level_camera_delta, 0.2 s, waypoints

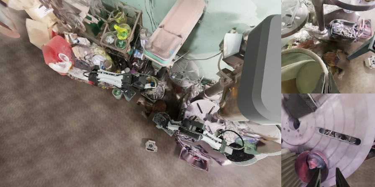R 523 1135 -40, 17 93 33, 58 18 -79, 27. L 87 1107 327, 76 64 -12, -14 -2 -99, 7. Camera 1680, 0 97 25, 100 0 0

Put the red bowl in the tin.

R499505501501501501499 L500500500500500500493
